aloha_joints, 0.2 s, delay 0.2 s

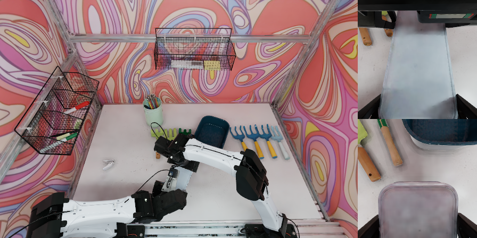R joints 59 126 111 -74 22 82, 278 32 107, 32 -18 -93, -40 -92 4, 92. L joints -75 60 30 -26 -35 -42, 155 87 107, 66 -30 -69, -40 -92 1, 92. Camera -123 67 899, 64 -1 -77, -1 -100 0
[-1.313, 1.054, 0.525, -0.446, -0.612, -0.730, 0.96, 1.038, 2.197, 1.933, -1.294, 0.383, 1.427, 0.96]

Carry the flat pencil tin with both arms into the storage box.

[-1.081, 1.354, 0.806, -0.298, -0.476, -0.475, 0.53, 0.818, 2.154, 2.003, -1.296, 0.366, 1.201, 0.53]
